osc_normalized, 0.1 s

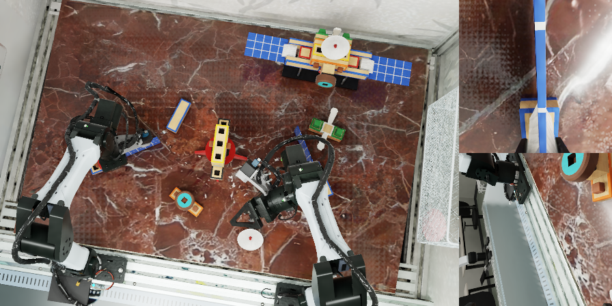R 188 -82 163, -43 76 -49, 42 -31 -85, 82. L 299 277 52, -2 0 -100, -85 -52 1, 16. Camera 126 -62 1361, 17 3 -98, 15 -99 0

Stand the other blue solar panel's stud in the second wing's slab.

[0.000, 0.000, 0.000, 0.000, 0.000, 0.000, -0.73, 0.001, 0.004, -0.008, 0.000, 0.000, 0.000, 1.00]
